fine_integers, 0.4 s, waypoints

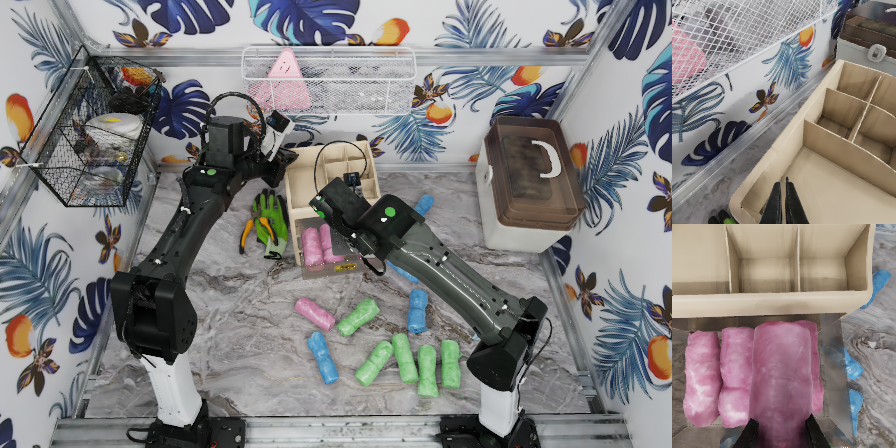R 343 -23 269, 56 2 -83, 10 -99 5, 26. L 532 113 296, 63 -64 -44, -73 -69 -4, 5. Camera -86 26 944, 56 -1 -83, -1 -100 1
34313,-2283,26864,29851,1733,9106,2641,53193,11341,29569,21691,-9683,13829,513

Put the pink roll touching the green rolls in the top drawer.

35291,-878,26361,30121,2340,9400,2080,52638,11642,26953,22429,-9388,12675,540
